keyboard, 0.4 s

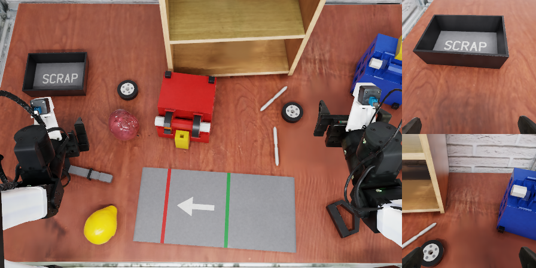R 309 712 351, 4 34 94, 100 -3 -3, 94. L -329 801 345, -16 52 84, 99 5 15, 94. Camera 855, 0 93 37, 100 0 0

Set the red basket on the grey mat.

R> r24 s12 k11 q1 L> d1 r57 s6 k4 l1
